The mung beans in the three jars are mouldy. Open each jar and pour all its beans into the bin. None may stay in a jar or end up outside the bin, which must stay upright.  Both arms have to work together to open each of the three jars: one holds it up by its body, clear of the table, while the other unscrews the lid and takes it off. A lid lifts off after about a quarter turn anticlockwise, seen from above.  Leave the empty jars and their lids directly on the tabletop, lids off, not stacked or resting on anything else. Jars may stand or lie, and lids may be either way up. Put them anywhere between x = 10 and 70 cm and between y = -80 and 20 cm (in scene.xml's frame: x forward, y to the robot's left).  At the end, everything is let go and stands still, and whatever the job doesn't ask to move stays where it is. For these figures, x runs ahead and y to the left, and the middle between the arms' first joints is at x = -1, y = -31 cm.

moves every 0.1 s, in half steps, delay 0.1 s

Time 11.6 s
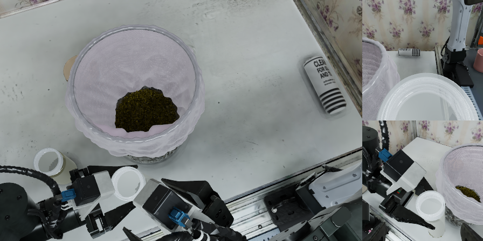C571 R492617261427546551559505580073 L486637271591519536538497407049

L582548555497448478490
L580546567503440480490
L568578576502432501490
L556612573498428518490
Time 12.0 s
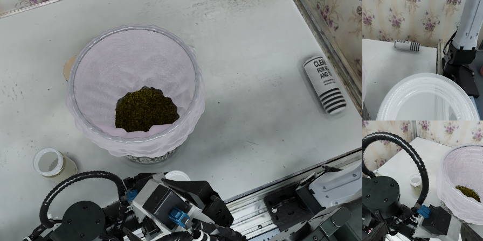C571 R492617261427546551559505580073 L505653273586523545548490413049

L550566561503436514490
L554504551510446502490
L553448547519462483490
L552440544521474476490
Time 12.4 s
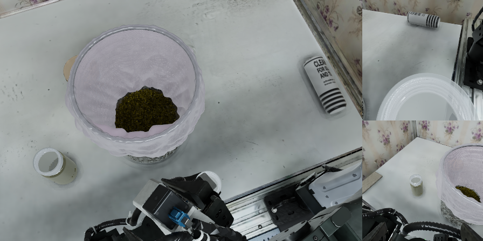C571 R492617261427546551559505580073 L518669277571537560565497424049

L526490535512482485490
L506532525504486495490
L492540516502488501490
L486534510501490503490
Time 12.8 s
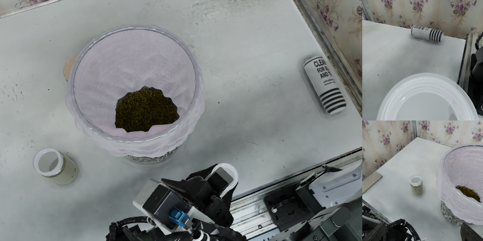C571 R492617261427546551559505580073 L524669280569531565569498427049

L483520507502490501526
L483516507502490501526
L483514507500492500523
L481518506499492502500
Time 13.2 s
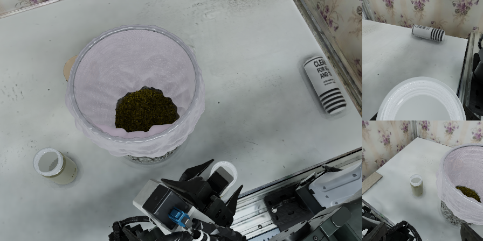C571 R492617261427546551559505580073 L525669281569530566569498428073

L482522504499492504500
L482522502499492504500
L487482508514492484500
L493438512533492463500
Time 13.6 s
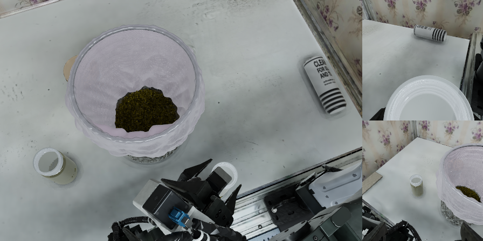C571 R492617261427546551559505580073 L524670281568530567571498429074

L495448507536494460500
L496468501536498466500
L493514495521500484500
L495544492509502499500
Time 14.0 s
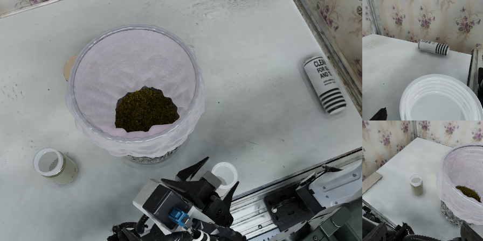C571 R492617261427546551559505580073 L522671282569513571572497431074

L498526493
L499506496
L501490496
L501492496
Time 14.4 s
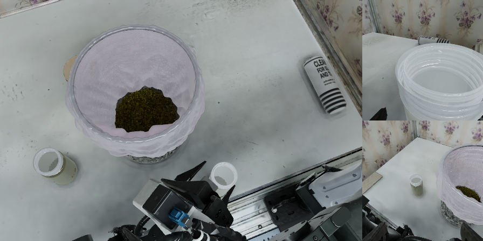C571 R492617261427546551559505580073 L521676281569512571572498431074

L501496496
hold
hold
hold
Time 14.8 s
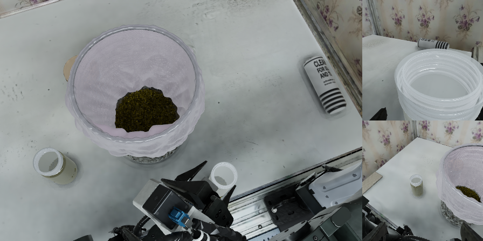C571 R492617261427546551559505580073 L522675281569511571572498430074

hold
hold
hold
L507500498
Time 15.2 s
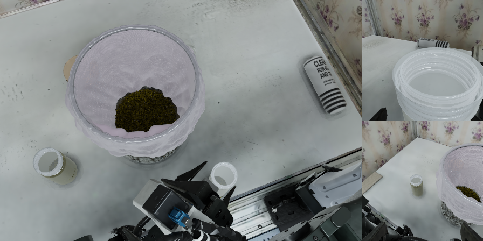C571 R492617261427546551559505580073 L522675281569511571572499430074

L515500499
L515500499500500500460
L514500503500498500460
L509500505500498500460
L508502507500498500460
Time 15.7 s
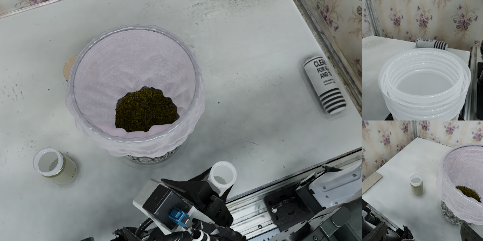C571 R492617261427546551559505580073 L523675280570511571571499430049

L508502507500500500460
L508502507500500500460
L510518497493506512490
L512534485487512523490
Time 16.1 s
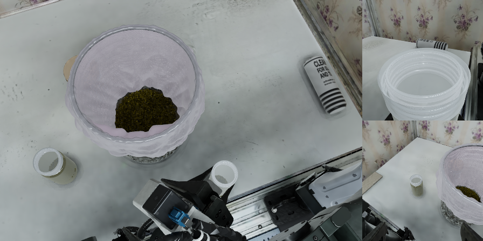C571 R492617261427546551559505580073 L523675280569511571572500430049

L510524459479536529490
L505512432473558533490
L465504413465572528490
L423496406460572522490
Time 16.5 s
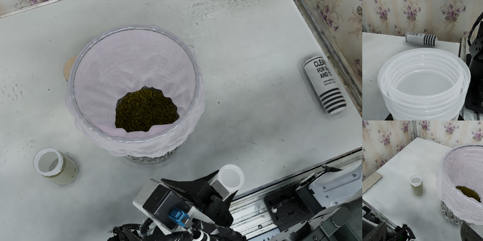C571 R492617261427546551559505580073 L524673276577521560561501421049

L399482402461568514490
L399468396462566505490
L406454394464564500490
L405454398467564499490
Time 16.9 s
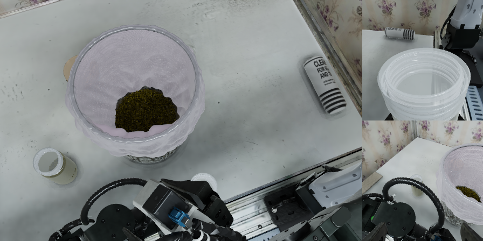C571 R492617261427546551559505580073 L508662270589527537540490409049

L403444422483552500490
L403420446501542498490
L411398476522524497490
L417394494534512500490
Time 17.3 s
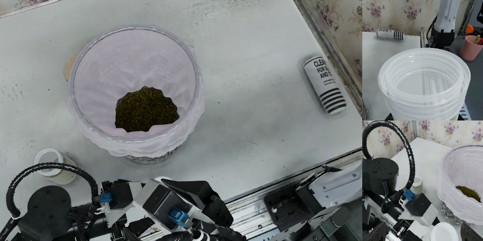C571 R492617261427546551559505580073 L490650267593526525529487405049

L441418498530504500490
L459438502523500500490
L484466490513506498490
L497476484507508498490
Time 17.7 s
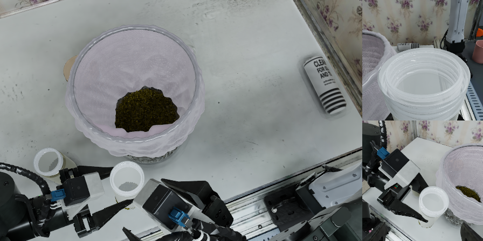C571 R492617261427546551559505580073 L480638271592523533534501406049

L502482482505510498490
L502482484503508497490
L502482484504508495490
L501480485504508495490
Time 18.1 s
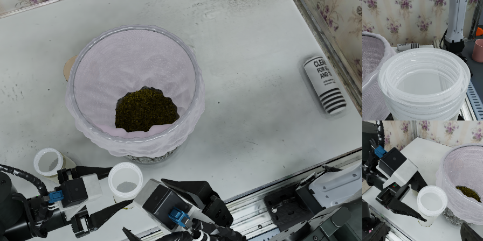C571 R492617261427546551559505580073 L479637271592523532532502405049

L502482488503506497490
L502486490503504497490
L502492494
hold
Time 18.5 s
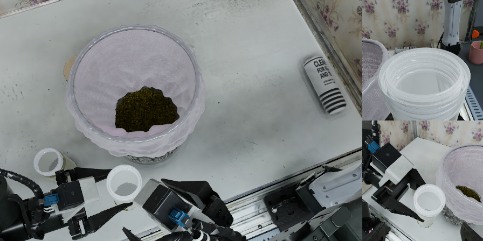C571 R492617261427546551559505580073 L480635269593521530530503405049

hold
L499504502
L499504502
L499504502
L499504502
L499504502
L499504502
L499504502
L499504502
R480500491496492505500 L499504502
R457498483493484508500 L499504502
R444516503494486506500 L499504502
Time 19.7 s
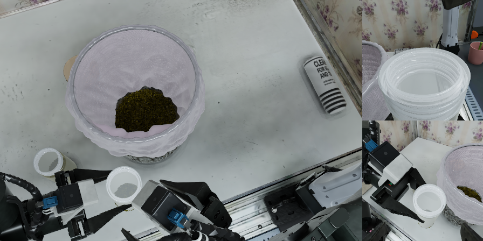C571 R491618260426546550558506581073 L480634269593520530529504404049

R439524529494492504500 L500504500
R448530543497498501500
R458524540499498502500
R475514529499500502500
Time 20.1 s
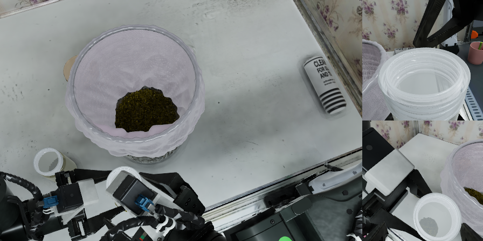C571 R483626265428548549558504581073 L480635269593521529529503404049

R487508523499502502500
R493496512
R495494507
R496492505
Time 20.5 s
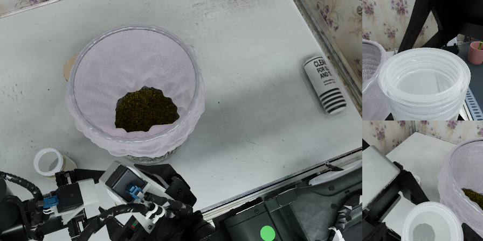C571 R481629268429548551560503580073 L480635269593521529529503404049

R498492506
R498490506
R498490506
R499490504
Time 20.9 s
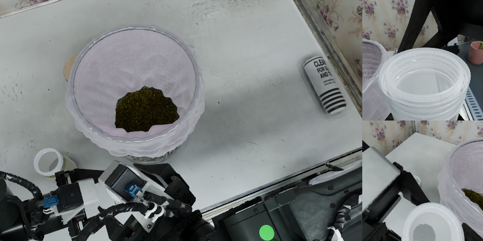C571 R481629269429548551560503580073 L480635269593521530530503405049

R500492500
R502492501
R502492501
R502494501
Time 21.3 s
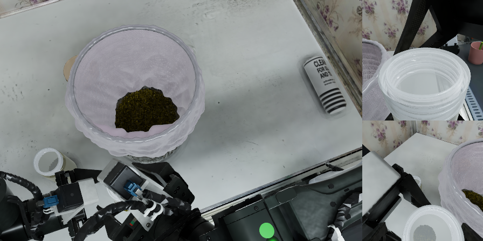C571 R481628269428548550559504581073 L480635269593521530530503405049

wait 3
R502500507
R504502512
R504502512500500500460
R502504505500498500460
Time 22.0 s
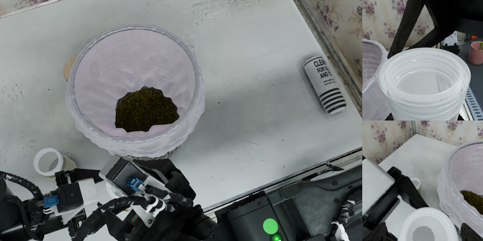C571 R481628270428548550559505580064 L480635269593521530530503405049

R500504500501498498460
R500504500501500498460
R500506500501500498460
R500506500501500498460
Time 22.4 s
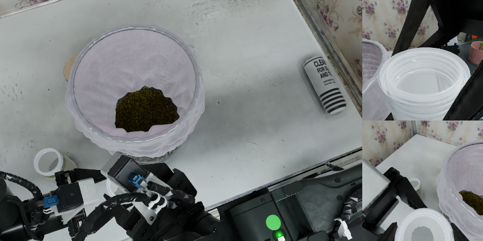C571 R481628270427548550559505581050 L480635269593521530530503405049

R486498480503480499490
R471492462504460499490
R471492449506436500490
R474494437509416499490
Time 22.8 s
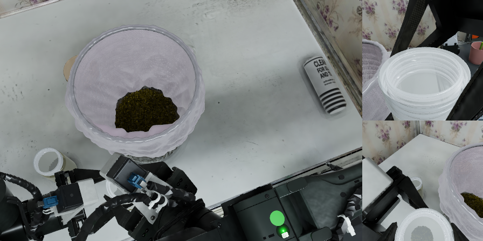C571 R481627270425547546553504584050 L479635269593520531530504405049

R483498434511404500490
R492502433511396500490
R502510435511394498490
R510516438512394496490
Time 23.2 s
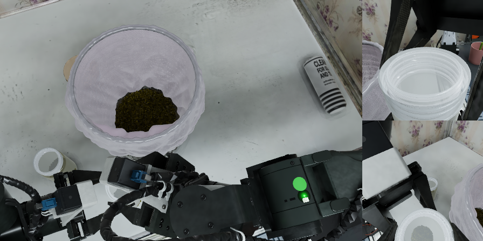C571 R481627269414547519521500598050 L479634268593520530530504405049

R518518438511394493490
R525520441511396493490
R536524443509392493490
R546528444510390491490 L499498504
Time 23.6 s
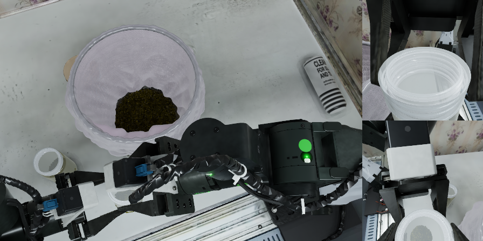C571 R482627269413546485480493598050 L480635268594520529529504404049

R553532453507392486490 L496498505
R559532460507392486490 L497498503
R546524472504408484490 L497496503
R534520482500422483490 L497496501
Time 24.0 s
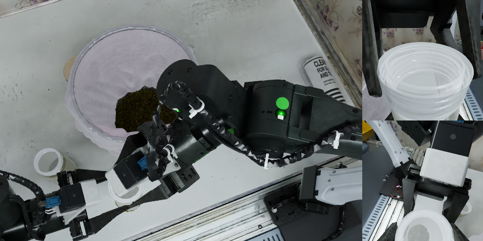C571 R482627270426549453440485579050 L480636269593521529529503404049

R521516488495444483490 L498496499
R513512494495460485490 L501496498
R508512496496476488490 L502496494
R502510501497486490490 L502496494
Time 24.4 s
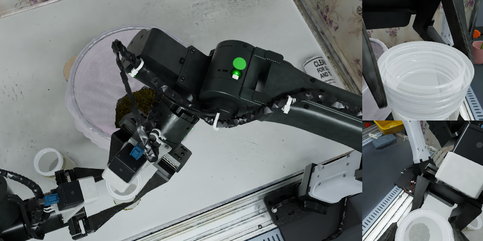C571 R481627270442552437421485560050 L479636270593521531531503405049

R510510497495492485490 L504496495
R518510496492496480490 L504498495
R522498493492496482490 L503498497
R524484492491496484490 L501498496
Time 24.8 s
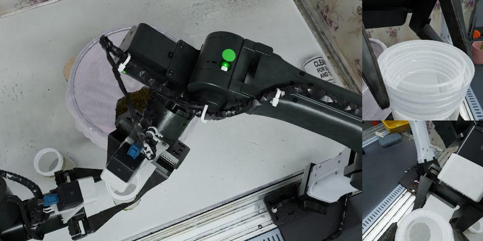C571 R482626270446553435419486556050 L479635270593521531531503405049

R535476491492492487490
R545472493491488490490 L501498496
R547484511491492490490
R546492527490496492490
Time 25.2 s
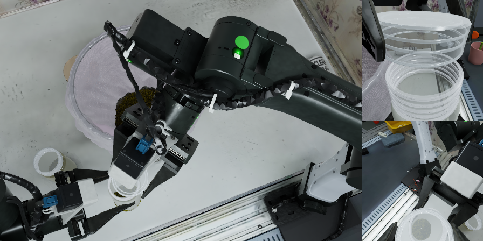C571 R485621271447554435418484555050 L479635269593521530530503405049

R532498530490500492490
R518500526490502492490
R509500505488498493490
R506500494488498493490
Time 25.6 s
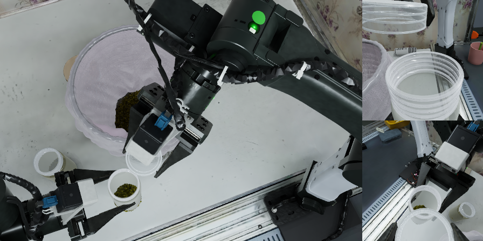C571 R489620278445555438420483557050 L479635269593520530530503405049

R504500489488496493490
R503500486488496493490
R503498486488496493490
R502498488488496493490
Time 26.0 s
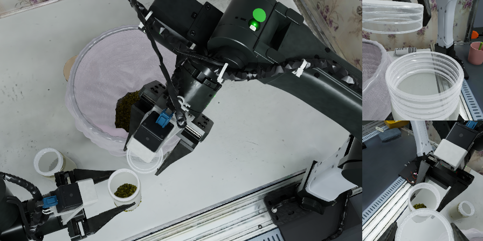C571 R490620279445556438420484557050 L479635269593520530530503405049

R502498488487496495490
R502498490491498497490
R503498492494498498490
hold
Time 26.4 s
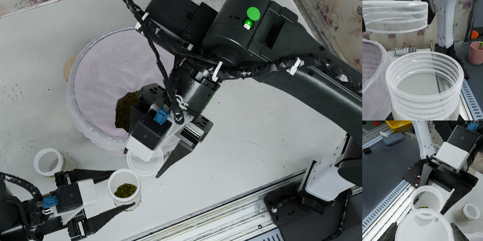C571 R490620278447554435419488557050 L479635269593521530530503405049

hold
hold
hold
hold
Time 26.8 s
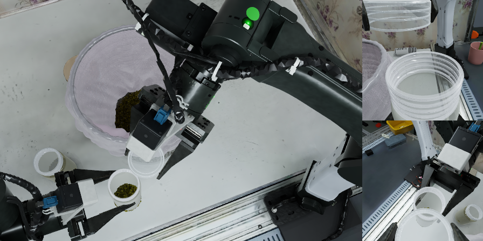C571 R490620277447553434418489557050 L479635269593521530530503405049

R496512516505518491490
R494524528509534480490
R512546538517560466490 L502502494480500497490
R531558543524582458490 L504504489460500492490
R557574536533598456490 L507490488437498486490
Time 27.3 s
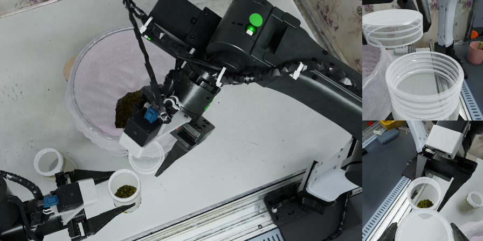C571 R492624279445560442427498568050 L479636269593522529530499405049

R567588537539608457490 L509470488425496479490
R563590548539614469490 L511460493404494476490
R554584562541620481490 L513460498390494475490
R543578575540626495490 L514454509383490477490
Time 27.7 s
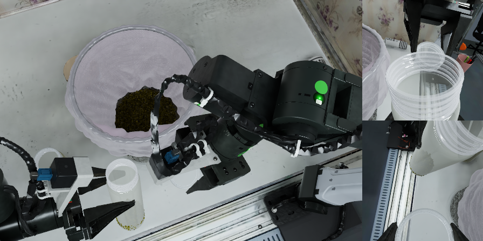C571 R507639276446581476459500591050 L480630269594523525532466412049

R537572581540628508490 L515452516380486478490
R534570589538634524490 L514456526378482479490
R533568591537636539490 L514460533377478481490
R531570586535632555490 L515466541376474483490
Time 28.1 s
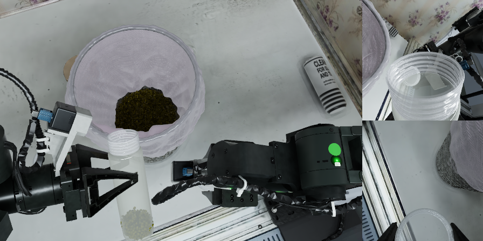C571 R517656279452586517506484599050 L482622277595526520532423445049

R526568582533626569490 L515474548376472485490
R519568577526614582490 L513486552374470489490
R510562574521606590490 L510492555374468491490
R497558580511602593490 L510498555374466491490
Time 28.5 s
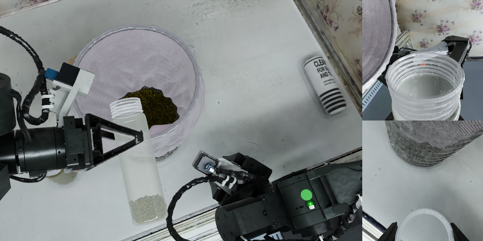C571 R525676285459574552556475579050 L484616287594529517529405497049

R487554583503600592490 L510502550373464493490
R490558588501590579490 L510502548371464492490
R499562591502584565490 L513500547371464492490
R505552576507562545490 L513500545369462491490
